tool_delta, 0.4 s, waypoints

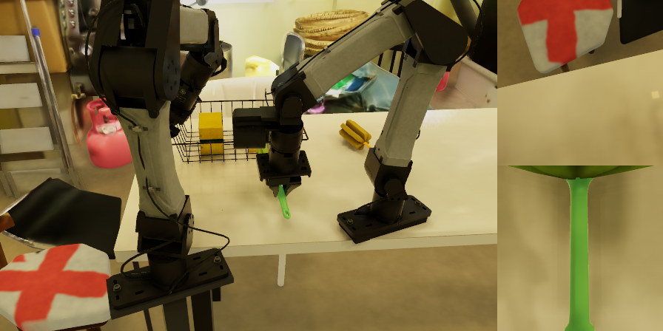R 69 498 695, -1 97 25, 99 -2 13, 19. L -184 381 737, -53 85 6, 14 2 99, 77. Camera 557, 0 53 85, 100 0 0

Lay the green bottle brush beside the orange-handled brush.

R500491489505500501481 L500500500500500500501
